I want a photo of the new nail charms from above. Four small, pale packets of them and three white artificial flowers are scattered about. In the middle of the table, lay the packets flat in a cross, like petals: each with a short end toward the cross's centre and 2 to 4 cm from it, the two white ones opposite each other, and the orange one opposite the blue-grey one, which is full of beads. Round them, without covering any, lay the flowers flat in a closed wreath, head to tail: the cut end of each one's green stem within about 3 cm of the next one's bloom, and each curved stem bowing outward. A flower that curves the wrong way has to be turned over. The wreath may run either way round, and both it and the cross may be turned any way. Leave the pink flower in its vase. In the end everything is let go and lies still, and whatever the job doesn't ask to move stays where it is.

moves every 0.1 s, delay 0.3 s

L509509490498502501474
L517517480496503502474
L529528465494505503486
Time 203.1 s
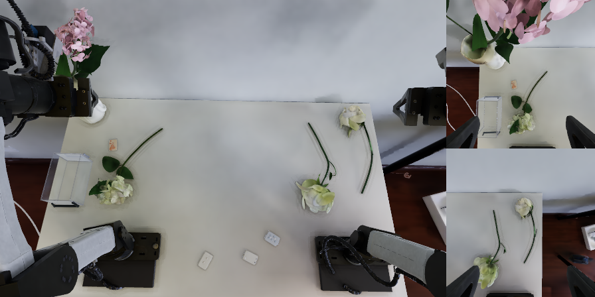C569 R601622318502588547600499498094 L423620321502587549600499499094

L533530456495505504500
L535533451495504505500
L534535451494503505500
L533538452493502505500
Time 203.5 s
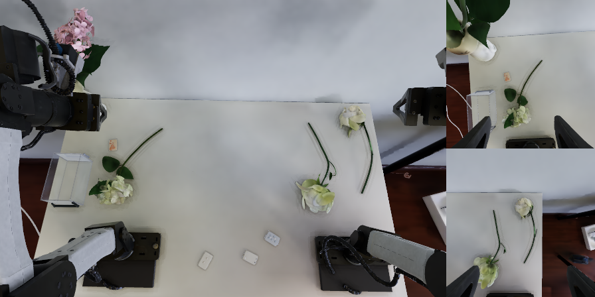C569 R601622318502588547600499498094 L433630312505591541599499490069

L532540452492500505500
L530541451492499506500
L529540451492497506500
L527540451492495506500
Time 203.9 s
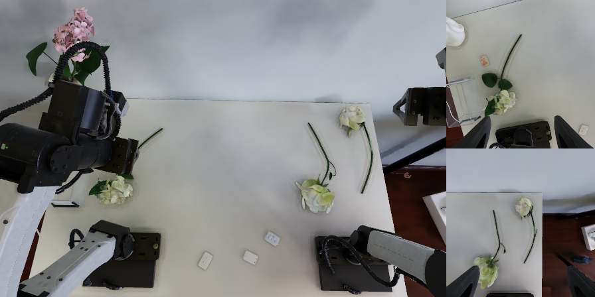C569 R601622318502588547600499498094 L448642295507594532597502474069

L526540451492494505500
L527541453493494505500
L531542456493495504500
L536541457494495502500
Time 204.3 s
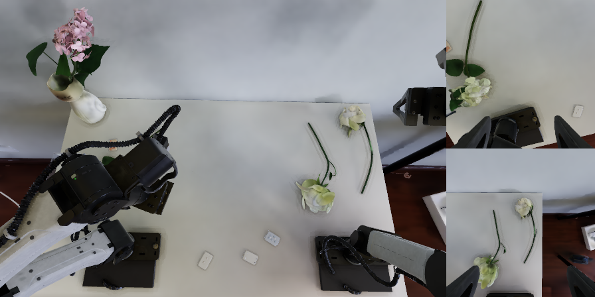C569 R601622318502588547600499498094 L462656277505598521593504462069

L541542456493496500500
L543542452491498499500
L544541451490499497500
L541540454490500497500
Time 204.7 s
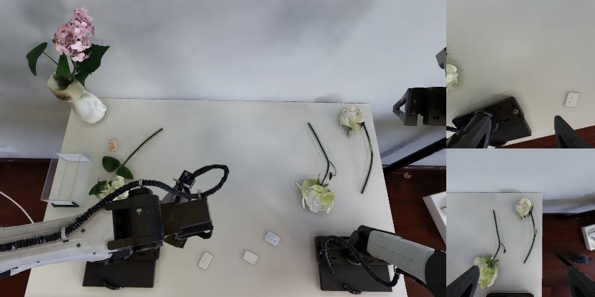C569 R601622318502588547600499498094 L473670262498599514590508456069

L537540459490500498500
L526533470492499498500
L517527479494499498500
L507516489496498499500
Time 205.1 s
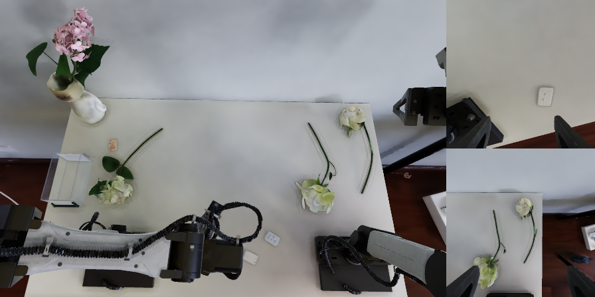C569 R601622318502588547600499498094 L485683248499600505587504452069

L502509494498498500500
L498505497
L494504498499498503500
L492504499499499504500
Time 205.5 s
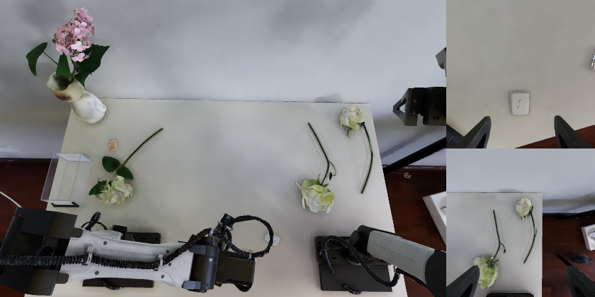C569 R601622318502588547600499498094 L491689243503600501587498451069

L491504499500499504500
L492503499500499504500
L493502500500499503500
L494501500
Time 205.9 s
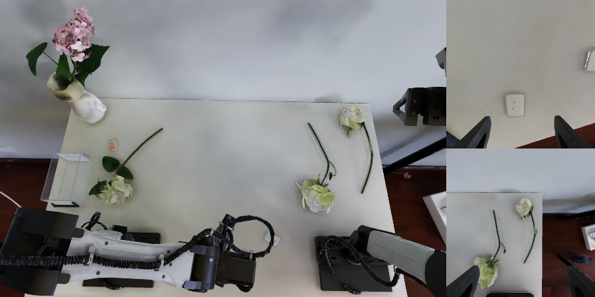C569 R601622318502588547600499498094 L491689243503600500588497452069

L495500501
L496500501
L496500501
L497500501
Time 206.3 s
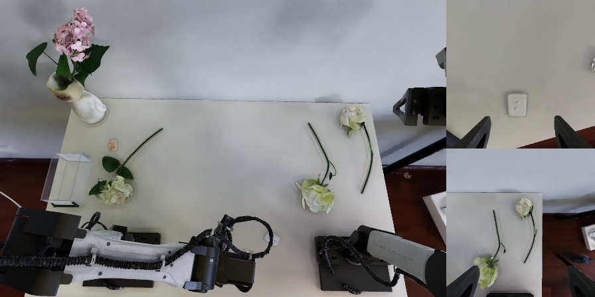C569 R601622318502588547600499498094 L490690242502600500588498453069

L497500501
L498500500
hold
hold
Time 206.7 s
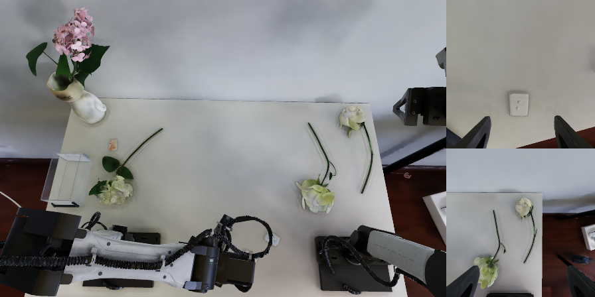C569 R601622318502588547600499498094 L490690242501600500588499453069

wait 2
L500502500
L499505500500501500500
L499507500
L501509500
L504509500
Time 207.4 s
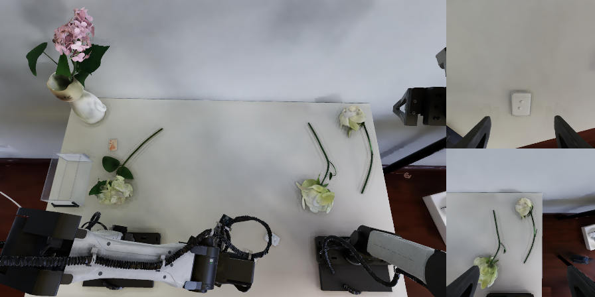C569 R601622318502588547600499498094 L489690242499600500588501453069

L507509499500501497500
L510507499499501496500
L511506498499501495500
L511505498499501495500
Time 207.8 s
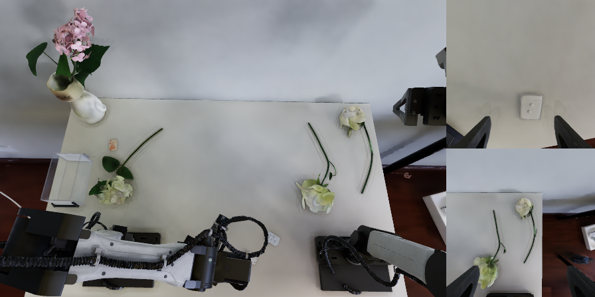C569 R601622318502588547600499498094 L486693243496600501588504453069

L511506498500501496500
L511506499500501496500
L511506499500501496500
L511505499499501495500
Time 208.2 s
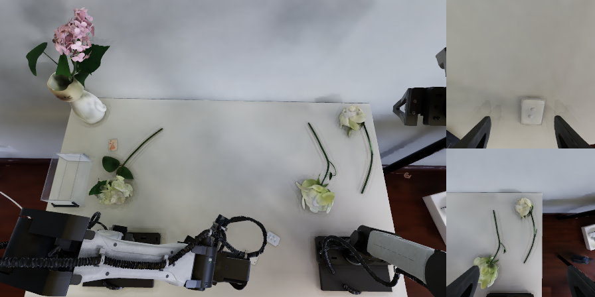C569 R601622318502588547600499498094 L486694243496600501588503453069

L511505499499501495500
L510506499500501496500
L510506498500501496500
L511506499500501496500
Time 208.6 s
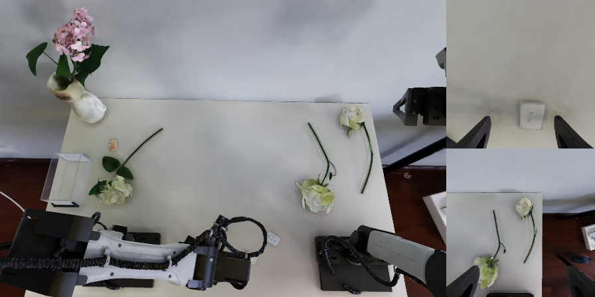C569 R601622318502588547600499498094 L486696243496600501588503453069

L500500500500500500500
hold
L500499500
L500498500
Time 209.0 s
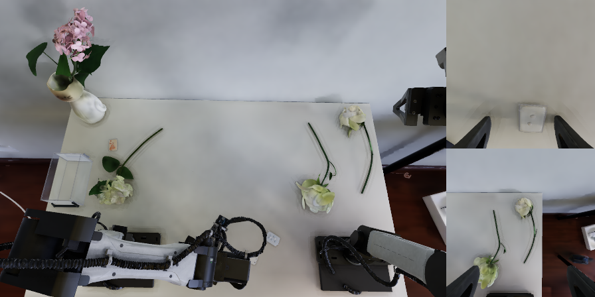C569 R601622318502588547600499498094 L486696243496600501588504453069

L500497500
L500496500
L500495500
L500495500
L500496500
L500497500
L500497500500500500460
L500497500500500500460
L501497500500500499462
L503497500500500499482
L504497500500500498485
L504497500500500498486
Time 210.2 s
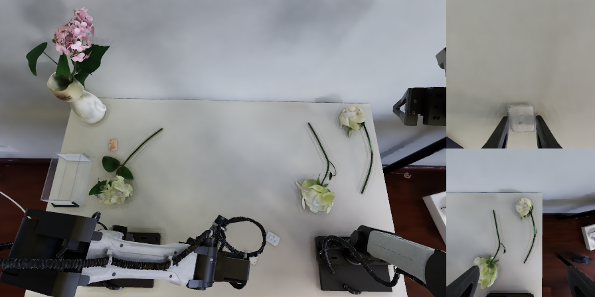C569 R601622318502588547600499498094 L485696243495600501588505453028

L504497500500500498486
L504488501500502498490
L504478503500504498490
L505472515500510498490
L503471526500516499490
